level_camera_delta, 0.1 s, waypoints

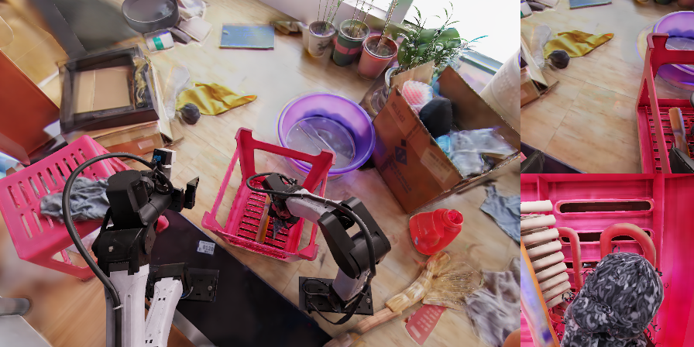R 101 925 281, 4 99 15, 96 0 -30, 35. L -194 617 284, 23 54 81, 96 -1 -27, 91. Camera 1001, 2 90 43, 100 -2 0

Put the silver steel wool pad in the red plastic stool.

R500512492499499499465 L500500500500499500501
